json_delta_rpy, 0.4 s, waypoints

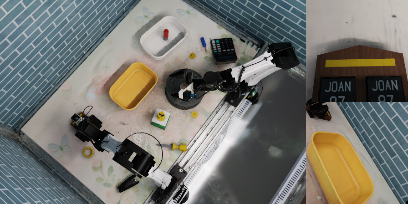R 262 -46 186, 80 57 -22, 53 -49 69, 94. L 510 337 17, 72 -1 -69, -1 -100 1, 84. Camera 72 344 1417, 17 -21 -96, -79 -62 0

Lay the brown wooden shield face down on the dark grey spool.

{"right": {"position": {"x": 31.4, "y": 24.8, "z": 10.0}, "rotation": {"roll": 8.8, "pitch": 0.7, "yaw": 6.5}}, "left": {"position": {"x": -9.5, "y": -20.2, "z": 30.0}, "rotation": {"roll": -5.3, "pitch": 5.0, "yaw": 0.5}, "grip": 0.45}}
